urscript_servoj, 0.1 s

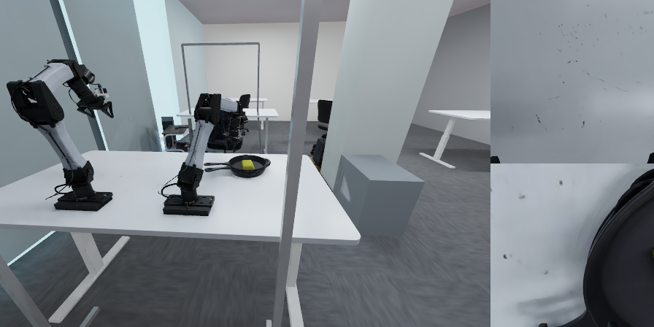R joints -21 124 111 -77 -11 -4, 403 -353 118, 7 18 -98, -30 -94 -19, 39. L joints 14 76 98 -83 7 12, 275 279 328, 49 0 -87, 0 -100 0, 95. Camera -650 -505 487, 92 6 -40, 7 -100 0
servoj([-0.3672, 2.1612, 1.9339, -1.3422, -0.1881, -0.0650]) # right
rq_move(150) # right
servoj([0.2470, 1.3346, 1.7188, -1.4560, 0.1224, 0.2103]) # left
rq_move(0) # left

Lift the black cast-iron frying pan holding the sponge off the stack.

servoj([-0.3692, 2.1636, 1.9329, -1.3595, -0.1975, -0.0584]) # right
rq_move(153) # right
